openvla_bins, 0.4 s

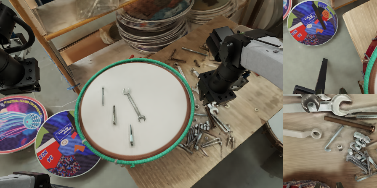R 199 22 628, -15 53 83, 39 81 -44, 17. L -282 -15 519, 3 33 94, 98 -19 4, 20. Camera 655, -8 -54 -84

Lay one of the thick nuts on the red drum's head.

128 129 128 129 129 127 50 128 128 128 128 128 128 56
